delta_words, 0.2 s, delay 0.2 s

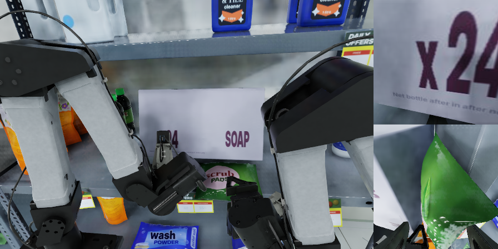R 87 393 401, -18 15 97, 2 99 -15, 75. L -86 355 496, -9 18 98, 99 8 7, 0. Camera 419, -3 44 90, 100 6 0

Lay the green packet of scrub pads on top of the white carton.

R left 4 down 5 away 4 tipaway 0 close 1 L right 7 up 18 away 3 tipaway 2 ccw 1 tipright 4
